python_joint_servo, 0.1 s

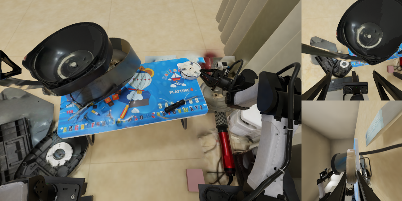R joints -11 152 77 72 -72 88, 523 -251 13, 49 87 -1, -2 0 -100, 22. L joints 13 78 99 -84 7 11, 277 354 304, 48 -1 -88, 1 -100 1, 92. Camera 60 -29 587, 47 2 -88, 4 -100 0
right.servo_j([-0.196, 2.660, 1.348, 1.251, -1.258, 1.538])
right.gripper.move(0.022)
left.servo_j([0.229, 1.354, 1.725, -1.468, 0.124, 0.189])
left.gripper.move(0.092)

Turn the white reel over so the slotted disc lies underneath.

right.servo_j([-0.185, 2.656, 1.345, 1.249, -1.264, 1.537])
right.gripper.move(0.011)
